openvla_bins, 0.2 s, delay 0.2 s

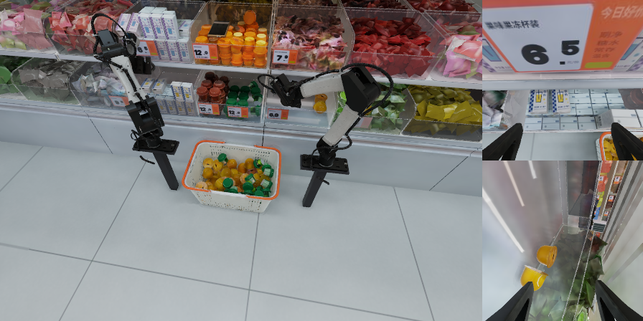R 285 -330 1094, 49 -39 78, 11 -86 -50, 68. L -432 -415 994, 15 -29 94, 99 12 -12, 94. Camera 1198, -1 -63 -78

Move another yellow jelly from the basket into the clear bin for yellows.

121 139 114 120 121 121 185 128 128 128 128 128 128 255
